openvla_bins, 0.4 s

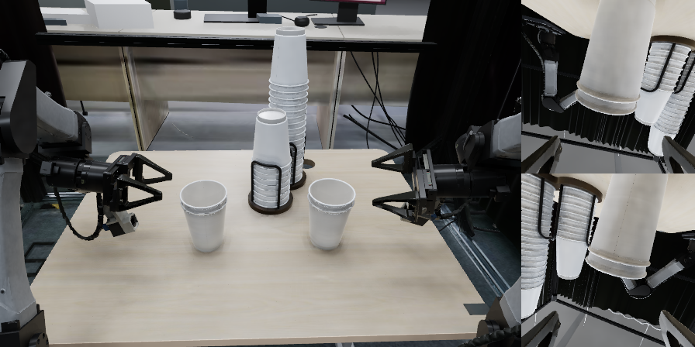R 215 16 666, -95 2 30, -19 72 -66, 93. L -185 21 680, 99 14 10, -5 -35 93, 92. Camera 533, 1 -83 -55

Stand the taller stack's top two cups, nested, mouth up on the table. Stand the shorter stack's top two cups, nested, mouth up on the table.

128 128 129 127 128 129 255 128 128 129 127 129 128 255
